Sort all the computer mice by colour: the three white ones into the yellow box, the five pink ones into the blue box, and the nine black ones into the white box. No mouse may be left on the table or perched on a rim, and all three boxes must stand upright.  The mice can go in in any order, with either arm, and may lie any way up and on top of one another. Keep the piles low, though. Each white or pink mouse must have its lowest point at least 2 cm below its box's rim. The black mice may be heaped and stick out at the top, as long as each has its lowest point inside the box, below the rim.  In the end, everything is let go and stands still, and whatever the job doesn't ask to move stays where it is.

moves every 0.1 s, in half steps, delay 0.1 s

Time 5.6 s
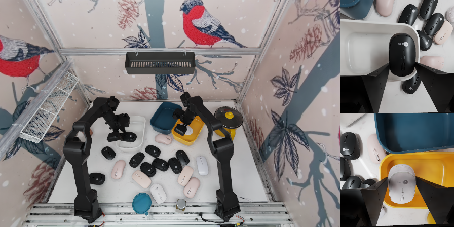C549 R520695392481598509551502586056 L432694377528595484500484401053

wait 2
R502512498 L500512498
R504524497496500499490 L500522498
R504552497491500495490 L499546496
R506568497489500494490 L500562498502502502500
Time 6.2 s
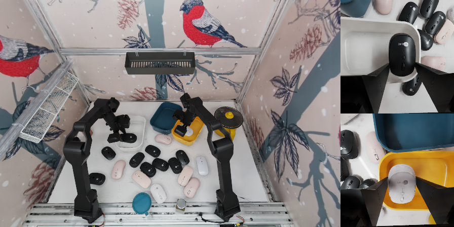C549 R520698392482598508551503586056 L432697377528595484500483401053

R504574497489500496490 L498566498
R502564498489500496490 L498558500
R500542500493500497490 L500538500
R498524500 L500524500
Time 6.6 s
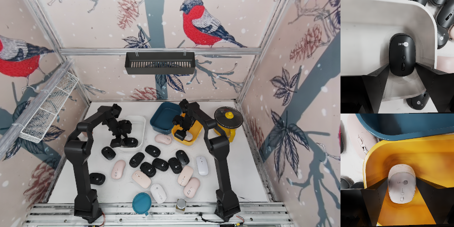C549 R521711391485599500551507586056 L432709377528595485499484401053

R500510500500500500514 L500510500500500500515
R500504500500500500511 L500506500498500500515
R502486500500500500508 L500484500500500500510
R500470500 L500464498
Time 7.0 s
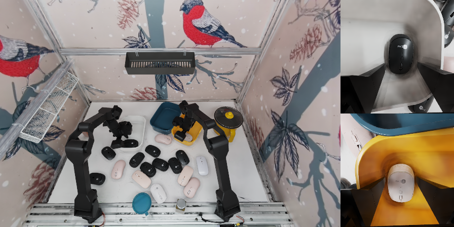C549 R521713391485599500551508586068 L432711377528595485499484401068

R506436489500506500500 L508426497500502502500
R511412480502510500500 L517398493501506504500
R529424446504530499500 L556410484508522511509
R546448417506548497500 L593440474511536516509
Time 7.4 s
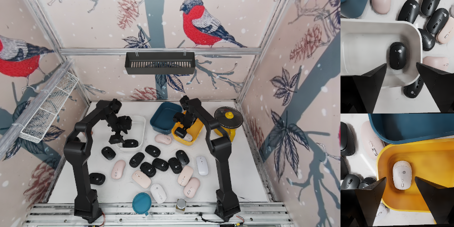C549 R522699388485599502556506583065 L434696376525595484496485401069

R555484397508560497506 L614494470514544520500
R557506395510562498506 L616530467516544520500
R556522393510562500500 L614550468516544520500
R556528393511560502500 L613550472517542517500
